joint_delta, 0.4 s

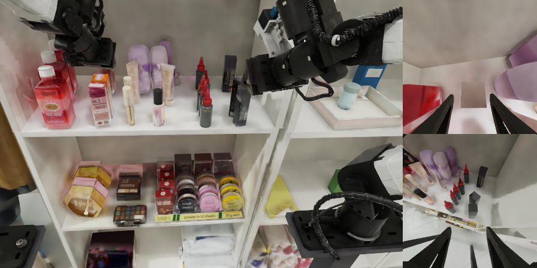R joints 33 51 32 -20 14 10, 264 -187 157, 76 21 -61, 27 -96 1, 61. L joints -17 109 68 -2 -6 -6, 490 177 95, 73 -11 -68, -15 -99 0, 61. Camera -257 2 420, 79 -12 -61, -10 -99 5

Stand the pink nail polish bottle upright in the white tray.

R576622541623467479499 L480431430588443466501
